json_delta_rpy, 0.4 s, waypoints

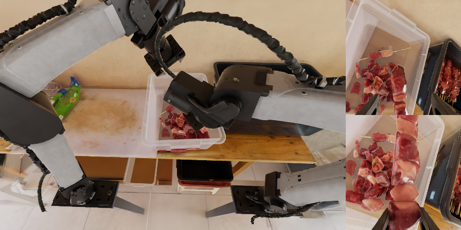R 220 -82 218, 67 -4 -74, 43 -80 43, 38. L 351 18 301, 55 -25 -80, 35 -80 48, 65. Camera -75 -7 562, 62 3 -78, 4 -100 -1

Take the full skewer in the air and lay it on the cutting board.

{"right": {"position": {"x": 6.0, "y": 7.7, "z": 10.1}, "rotation": {"roll": -2.8, "pitch": -5.6, "yaw": -1.8}, "grip": 0.00}, "left": {"position": {"x": 2.0, "y": -1.7, "z": -4.1}, "rotation": {"roll": 0.3, "pitch": 0.1, "yaw": -0.2}, "grip": 0.71}}
